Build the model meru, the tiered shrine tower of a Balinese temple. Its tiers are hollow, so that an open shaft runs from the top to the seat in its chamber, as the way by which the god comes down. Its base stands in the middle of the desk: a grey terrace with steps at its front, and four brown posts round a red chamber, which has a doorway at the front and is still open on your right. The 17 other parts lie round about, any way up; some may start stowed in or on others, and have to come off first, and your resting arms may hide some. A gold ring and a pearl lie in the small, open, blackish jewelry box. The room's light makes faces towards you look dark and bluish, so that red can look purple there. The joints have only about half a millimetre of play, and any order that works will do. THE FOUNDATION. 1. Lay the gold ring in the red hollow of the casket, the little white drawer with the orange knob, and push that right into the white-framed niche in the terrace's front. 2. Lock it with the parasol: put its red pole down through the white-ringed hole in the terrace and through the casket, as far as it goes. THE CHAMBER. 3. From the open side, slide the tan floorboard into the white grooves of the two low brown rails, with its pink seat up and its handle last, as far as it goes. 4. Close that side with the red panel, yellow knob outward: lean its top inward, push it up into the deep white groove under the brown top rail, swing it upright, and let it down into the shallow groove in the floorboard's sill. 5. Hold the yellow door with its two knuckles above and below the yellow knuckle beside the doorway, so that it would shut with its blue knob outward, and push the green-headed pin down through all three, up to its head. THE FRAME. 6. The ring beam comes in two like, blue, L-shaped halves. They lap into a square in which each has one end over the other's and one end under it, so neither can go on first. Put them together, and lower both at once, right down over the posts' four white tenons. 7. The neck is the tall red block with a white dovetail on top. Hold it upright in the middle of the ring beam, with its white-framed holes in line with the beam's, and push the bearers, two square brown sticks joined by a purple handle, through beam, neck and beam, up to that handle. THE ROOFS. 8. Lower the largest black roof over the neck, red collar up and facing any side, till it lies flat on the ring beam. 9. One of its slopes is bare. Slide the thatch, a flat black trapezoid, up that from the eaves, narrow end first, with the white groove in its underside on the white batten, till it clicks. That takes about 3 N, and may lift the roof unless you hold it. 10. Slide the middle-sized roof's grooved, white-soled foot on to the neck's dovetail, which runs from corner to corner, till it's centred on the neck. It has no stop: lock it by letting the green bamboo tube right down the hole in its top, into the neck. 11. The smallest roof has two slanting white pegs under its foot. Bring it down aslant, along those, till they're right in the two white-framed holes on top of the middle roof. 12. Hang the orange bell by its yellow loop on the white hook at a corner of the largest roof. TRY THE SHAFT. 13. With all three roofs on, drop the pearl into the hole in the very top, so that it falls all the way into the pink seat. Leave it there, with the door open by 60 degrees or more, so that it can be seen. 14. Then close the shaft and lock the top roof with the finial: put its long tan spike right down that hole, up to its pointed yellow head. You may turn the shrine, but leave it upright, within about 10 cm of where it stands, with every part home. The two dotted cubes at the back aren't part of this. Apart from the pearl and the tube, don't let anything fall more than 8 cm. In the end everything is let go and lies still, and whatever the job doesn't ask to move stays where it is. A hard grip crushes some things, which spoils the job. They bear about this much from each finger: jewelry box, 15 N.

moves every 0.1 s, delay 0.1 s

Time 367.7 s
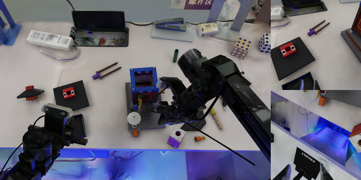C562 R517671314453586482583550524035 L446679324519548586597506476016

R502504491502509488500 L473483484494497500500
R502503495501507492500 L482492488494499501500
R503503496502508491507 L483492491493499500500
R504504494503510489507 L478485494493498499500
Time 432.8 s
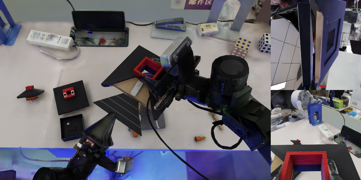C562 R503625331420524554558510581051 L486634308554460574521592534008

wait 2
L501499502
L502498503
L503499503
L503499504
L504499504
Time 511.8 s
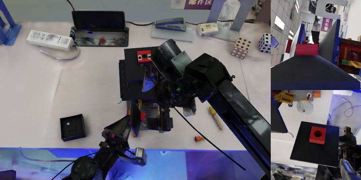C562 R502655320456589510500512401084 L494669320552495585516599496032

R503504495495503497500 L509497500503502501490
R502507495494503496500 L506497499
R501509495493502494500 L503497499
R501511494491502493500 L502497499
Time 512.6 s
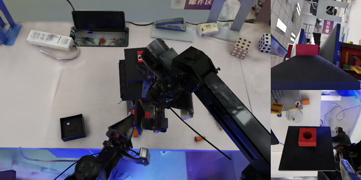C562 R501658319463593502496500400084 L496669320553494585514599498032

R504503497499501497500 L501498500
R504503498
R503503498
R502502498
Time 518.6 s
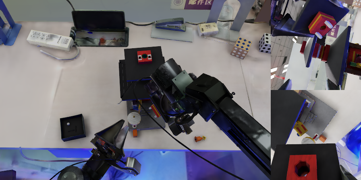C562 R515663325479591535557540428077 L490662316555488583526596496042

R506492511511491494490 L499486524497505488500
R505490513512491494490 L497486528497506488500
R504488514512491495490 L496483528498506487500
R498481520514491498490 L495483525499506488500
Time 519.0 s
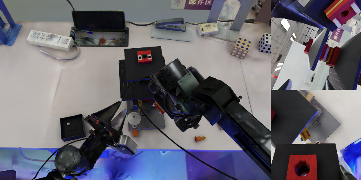C562 R517660327480588543567544441077 L488657326557483580540591491042

R492474526516490500490 L492485524499506489500
R491477523514492501490 L494488517499505493500
R490477523514493502490 L498493507500503496500
R487474525514493502490 L501497501
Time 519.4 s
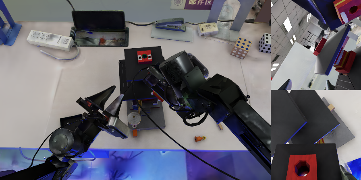C562 R514653334474581553572553456077 L486653333560478577548587487042

R487473525514494503490
R487476524515493499490
R487477526517491495490
R488481527519491491490
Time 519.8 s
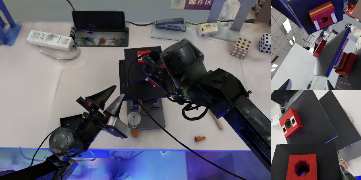C562 R510645342468571563576559472077 L486653333560478577548587487042

R491486525518493488490
R492491521517494485490
R493492520516495483490
R494493518515495483490
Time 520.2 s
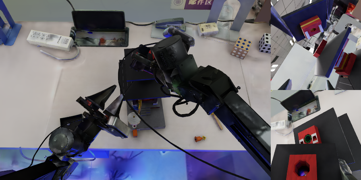C562 R507642349473564572587548491077 L486653333560478577548587487042

R495494517514496483490
R497494513510498489490
R497494512510498489490
R497494512510498487490
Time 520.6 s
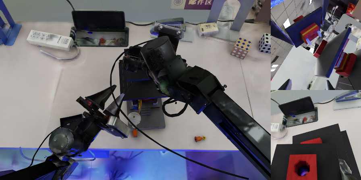C562 R506642352479560577594533500077 L486653333560478577548587487042

R497495511509499489490
R497496510509499487490
R497495511510499485490
R497496509509499488490
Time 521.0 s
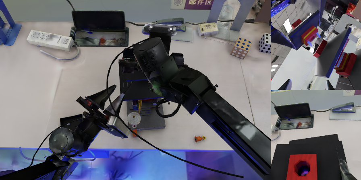C562 R504642355486556582599515506077 L486653333560478577548587487042

R499495508508500489490
R499495508508500488490
R499496507506500492490
R499496505504501497490
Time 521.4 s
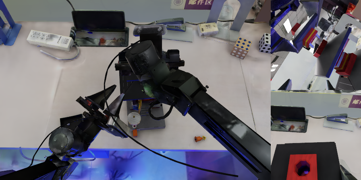C562 R504643356491552585600502509077 L486653333560478577548587487042

R500495504503501500490
R500496504503501500490
R499496504
R500496503
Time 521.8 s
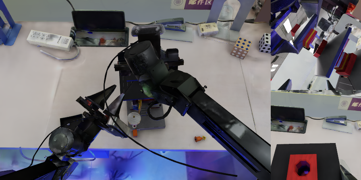C562 R504642357492551585600501509077 L486653333560478577548587487042

R500497502
R500498502
hold
hold
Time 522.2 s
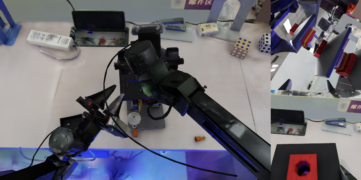C562 R504642358492550586600501508077 L486653333560478577548587487042

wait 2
R500502502
R499504504
R499507505
R500509505500501500490
R500506503
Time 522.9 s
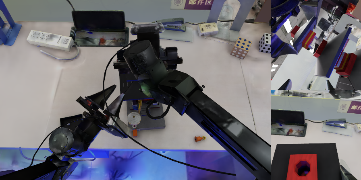C562 R503643359492549587600501508077 L486653333560478577548587487042

R500503501
hold
hold
hold
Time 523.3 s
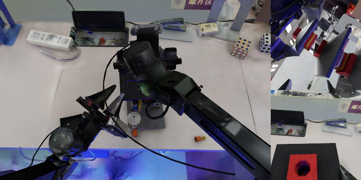C562 R503644359493549587600501508077 L486653333560478577548587487042

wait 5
R500501501
R500502502
R500503503
R499504503
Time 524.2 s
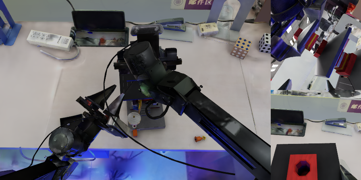C562 R504644360493549587600501507077 L486653333560478577548587487042

R499505503
R498506503
R498504503
R498503501
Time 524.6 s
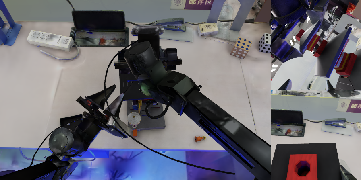C562 R504646361494549587600501507077 L486653333560478577548587487042

R498502500
R498501500
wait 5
R499501501
R500502502
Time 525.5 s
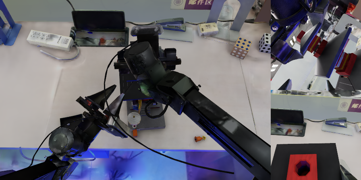C562 R503646361493549587600501507077 L486653333560478577548587487042

R500503502
R500503503
R500504503
R500504503
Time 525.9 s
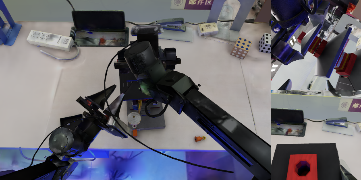C562 R503647362493550587600501508077 L486653333560478577548587487042

R500502502
hold
hold
hold
R500501500501500500514
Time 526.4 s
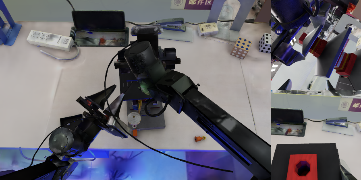C562 R503647362493549587600501508077 L486653333560478577548587487042

R500501500501500500512
R500501499500500500508
R501498500
R501498500
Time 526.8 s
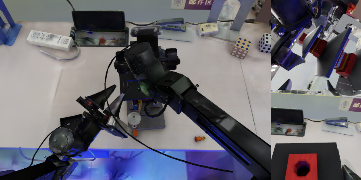C562 R503648362493549587600501508087 L486653333560478577548587487042

R500498499
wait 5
L490497499496499500500
R500499500 L480494498492498499500
L475501505485496497500
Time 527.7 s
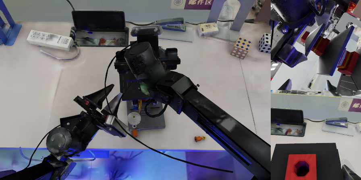C562 R503648362493549587600501508087 L482649333558479579550586487042

L476513513480496496500
L476516516478495495500
L476514514479495493500
L475513510480494493500
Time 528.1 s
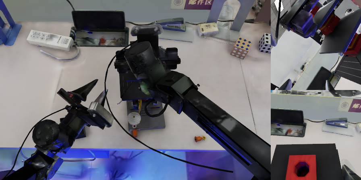C562 R503647362493549587600501508087 L472652338550495586556577472042

L474513508480494492500
L474512506481493492500
L474512504481493491500
L474512501482493491500
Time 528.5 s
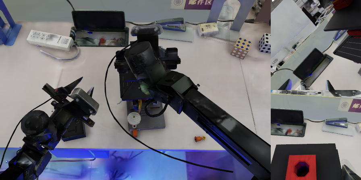C562 R503647362493549587600501508087 L461656341541511591567564462042

L474512499482492490500
R501495490 L475511497483492490500
R502490480 L475510495483491489500
R495481474501497501500 L478510493485492490500
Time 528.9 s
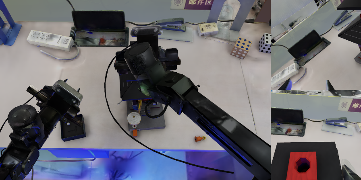C562 R503646359492549587600501508087 L450659340532526591578547460042

R489478474501494501500 L481509492486492491500
R487481478501493501500 L485508493488494492500
R478488483501490500500 L485506492490494492500
R469494487501487499500 L485507491490493492500
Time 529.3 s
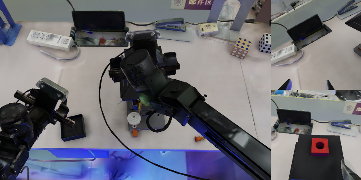C562 R498638351485547587599502516087 L442661337525536590586534462042

R463497488500485499500 L486506490490493492500
R461505493500486499488 L487506490490493492500
R461511496500487499488 L487506489490493492500
R460515497499488498493 L487506488490493492500
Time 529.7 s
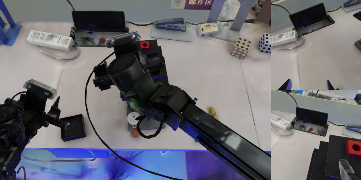C562 R485639347471547583595500533077 L436662334520544588592522469042

R473509498500492499500 L493504492493496495500
R476511499500493500485 L493504491494496495500
R472515501500492500485 L491504489493494493500
R464523500499490498492 L488505486491493492500
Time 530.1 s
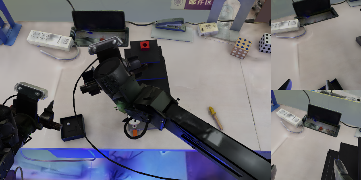C562 R475644347465548580591499541062 L432663330516550585596513475042

R475515499499492499500 L494504491494496494500
R479515501499494499484 L496505491494496495500
R477519503499495499484 L495504490494495494500
R473530503498494498491 L492504489494494494500
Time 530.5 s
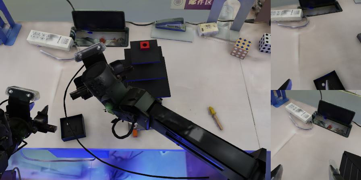C562 R466652348460551576588497548047 L429664326513555582598505481042

R481521501498495499500 L495503493496496496500
R483518501498495500491 L500502497497499497500
R481522501498495500491 L501501499
R477533501497495498495
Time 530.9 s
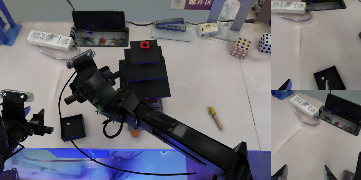C562 R460661348458554573585496552038 L427665324512557581599501485042

R484523499498496498500 L502501500
R485521498498496499500 L502501500
R483523498498495499500
R480535497496494498500
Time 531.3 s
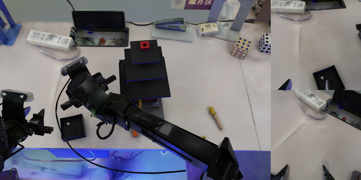C562 R454671348457558569583495556037 L427665324512558581599501484042

R486525497497495499500
R487521495497496500500
R485524493497496500500
R482536489496495498500
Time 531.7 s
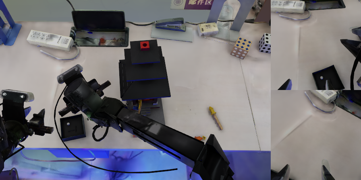C562 R449682347455562565580495560037 L427665324513558581599500484042

R487525492497496499500
R489522489497497500500
R488524485497497500500
R485533480495496499500
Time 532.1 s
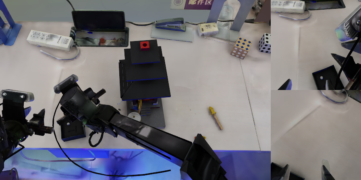C562 R445691343455565561578496563037 L427665324513558581599500484042

R489525484496497500500
R492519485496498501500
R492516485497498501500
R491519483497498501500
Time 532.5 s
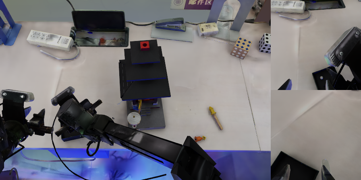C562 R442699337454568557576497565037 L427665324513558581599500484042

R492518483497497501500
R494514488497498501500
R496510491
R497509492
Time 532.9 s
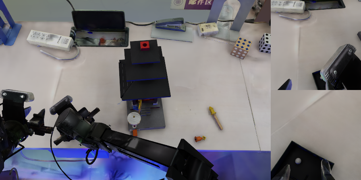C562 R441705332453570554574499567037 L427665324513558581599500484042

R497509492498499500500
R497508493
R497508493
R497508493498499501500
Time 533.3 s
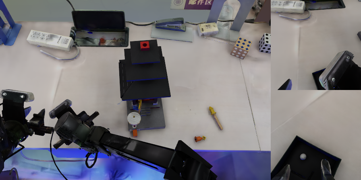C562 R440707329453570553574499567037 L427665324513558581599500484042

R498508494
R499506497
R499504498
R498503498
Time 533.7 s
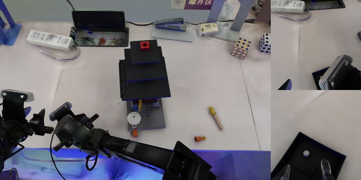C562 R440708329452571552574500567037 L427665324513558581599500484042

R499503498
R499503498
R499503498
R499502498
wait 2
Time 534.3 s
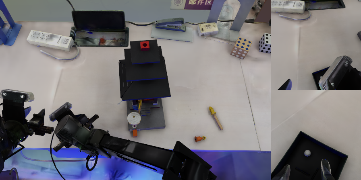C562 R439708328452571552574501568037 L427665324513558581599500484042

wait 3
R498503503
R497506504
R497506505500500499500
R497502505
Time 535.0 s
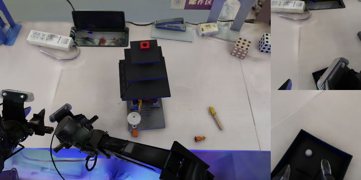C562 R438711328452571551573501568037 L427665324513558581599500484042

R498501506
R498503506
R498505506
R499503504
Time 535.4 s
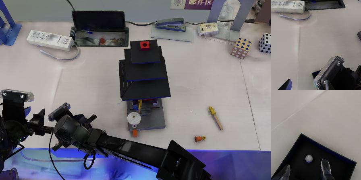C562 R437713330452571551574501568037 L427665324513558581599500484042

R500500503
R501498502
R501498502
R501499502
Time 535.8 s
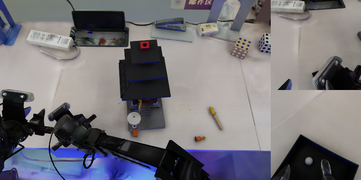C562 R437713330452571551574501568037 L427665324513558581599500484042

R501499502
R501498501
hold
hold
hold
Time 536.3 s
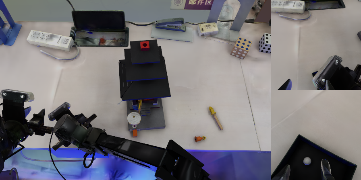C562 R437713330452572551573500568037 L427665324513558581599500484042

hold
R499500502
R498502503
R497504503
R497508503
R497507503
